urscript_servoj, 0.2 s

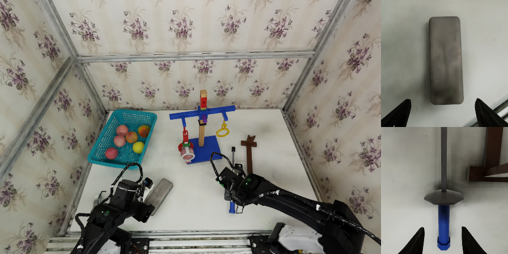R joints 48 74 47 -52 14 56, 187 -157 80, 31 -4 -95, -14 -99 0, 45. L joints -21 34 27 -54 7 10, 152 224 86, 41 -28 -87, -55 -84 1, 81. Camera -113 27 923, 63 0 -78, -2 -100 -1
servoj([0.8295, 1.2982, 0.8125, -0.9130, 0.2472, 0.9697]) # right
rq_move(132) # right
servoj([-0.3665, 0.5941, 0.4741, -0.9338, 0.1147, 0.1753]) # left
rq_move(36) # left

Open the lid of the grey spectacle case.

rq_move(130) # right
servoj([-0.3713, 0.5918, 0.4535, -0.8983, 0.0947, 0.1511]) # left
rq_move(40) # left
